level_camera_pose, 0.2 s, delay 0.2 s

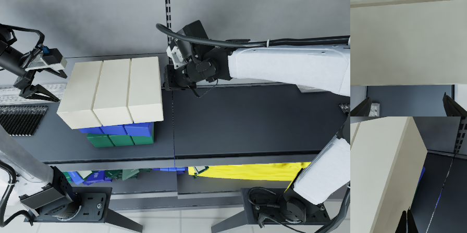R -33 393 419, -57 71 42, 82 43 39, 0. L -365 372 393, 48 87 10, 7 7 -99, 92. Camera 571, -1 80 59, 100 1 0
R492598355443571542582543539000 L409593348548587510507507401092

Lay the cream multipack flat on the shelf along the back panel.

R491600354444572541582542538000 L410596348549587506508503400092
